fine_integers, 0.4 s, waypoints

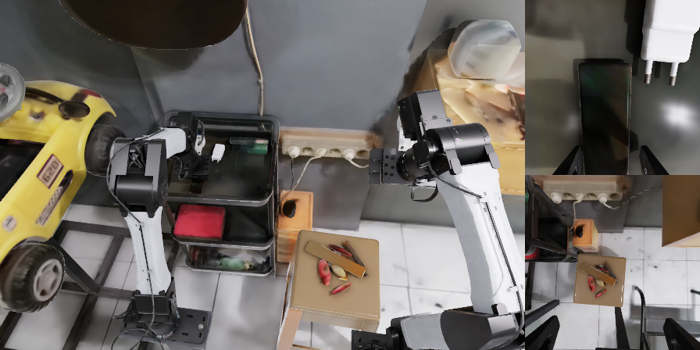R 271 -214 317, 48 1 -88, 3 -100 0, 95. L 438 294 18, 24 -2 -97, 4 -100 3, 51. Camera -215 -20 920, 60 11 -79, 13 -99 -3
27100,-21364,31717,-30401,-428,-7827,9460,43797,29424,1790,30883,618,3801,5134

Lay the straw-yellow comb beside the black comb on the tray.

27100,-21361,31721,-30399,-430,-7829,9460,42351,25192,10790,30877,665,4267,5180
